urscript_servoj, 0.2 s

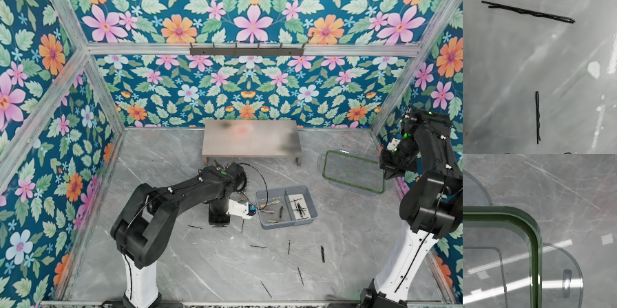R joints -21 123 120 -88 0 1, 384 -441 155, -3 1 -100, -34 -94 0, 1. L joints -36 107 74 -56 0 52, 274 107 53, 0 1 -100, -100 -1 0, 31. Camera -117 69 886, 63 0 -78, 0 -100 0
servoj([-0.3587, 2.1418, 2.0938, -1.5281, -0.0062, 0.0115]) # right
rq_move(252) # right
servoj([-0.6367, 1.8699, 1.2847, -0.9689, -0.0037, 0.9126]) # left
rq_move(170) # left

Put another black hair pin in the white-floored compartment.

rq_move(255) # right
servoj([-0.6334, 1.8814, 1.2788, -0.9596, -0.0020, 0.9122]) # left
rq_move(165) # left
